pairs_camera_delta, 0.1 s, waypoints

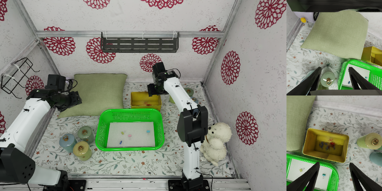R 75 -17 903, -14 26 96, 98 -12 18, 70. L -373 40 803, 1 15 99, 91 -40 5, 70. Camera 861, 1 -67 -75

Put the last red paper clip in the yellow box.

R: position x=+53 y=+25 z=-69 rotation rx=+2.1 ry=-0.3 rz=-0.3 grip=+1 | L: position x=+0 y=+0 z=+0 rotation rx=+0.3 ry=+0.1 rz=+0.1 grip=-1
